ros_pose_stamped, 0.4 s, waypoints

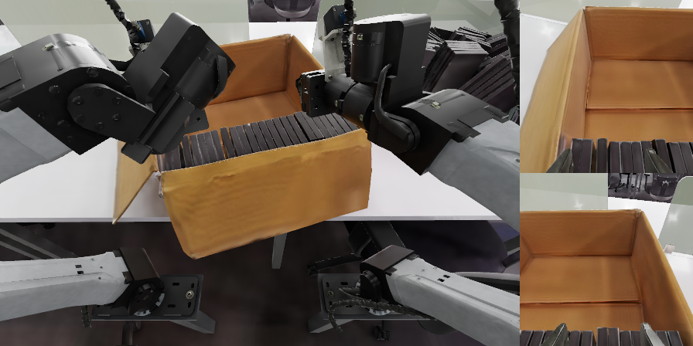R 311 -104 292, 90 27 -34, 29 -96 1, 54. L 240 144 288, 82 23 -52, 29 -96 4, 54. Camera -95 -5 546, 60 1 -80, 0 -100 -1
right_pose: {position: {x: 0.3112, y: -0.1035, z: 0.2924}, orientation: {x: -0.809, y: -0.122, z: -0.570, w: 0.082}}
right_gripper: {position: 0.0542}
left_pose: {position: {x: 0.2404, y: 0.1440, z: 0.2881}, orientation: {x: -0.860, y: -0.137, z: -0.488, w: 0.055}}
left_gripper: {position: 0.0539}

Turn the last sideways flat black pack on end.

right_pose: {position: {x: 0.3110, y: -0.1036, z: 0.2924}, orientation: {x: -0.809, y: -0.118, z: -0.570, w: 0.083}}
right_gripper: {position: 0.0554}
left_pose: {position: {x: 0.2385, y: 0.1470, z: 0.2832}, orientation: {x: -0.868, y: -0.127, z: -0.476, w: 0.070}}
left_gripper: {position: 0.0545}
